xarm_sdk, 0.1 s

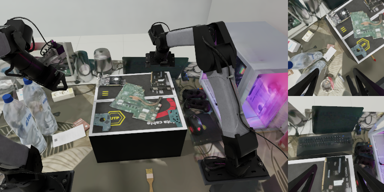R 546 -145 272, 56 -5 -82, -8 -100 0, 91. L 292 274 386, 38 -26 -89, -57 -82 0, 86. Camera -266 8 820, 73 -7 -68, -9 -100 0
right.set_servo_cartesian([545.9, -145.0, 271.7, 179.7, -34.5, -4.2])
right.set_gripper_position(845)
left.set_servo_cartesian([292.0, 273.8, 386.0, -179.8, -27.6, -34.7])
left.set_gripper_position(794)

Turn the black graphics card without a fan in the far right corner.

right.set_servo_cartesian([547.9, -145.4, 264.1, 179.8, -34.3, -4.8])
right.set_gripper_position(846)
left.set_servo_cartesian([291.9, 273.9, 385.8, -179.8, -27.5, -34.7])
left.set_gripper_position(798)
